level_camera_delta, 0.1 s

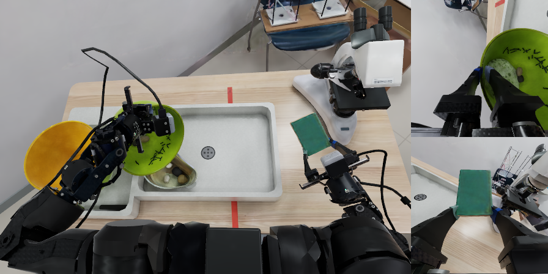R 226 660 278, -26 21 94, 90 -30 31, 55. L -201 576 366, 16 59 79, -1 81 -59, 5. Camera 864, -8 90 43, 100 9 0

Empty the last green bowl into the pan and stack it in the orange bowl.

R500500500500500500458 L510504490507505518495
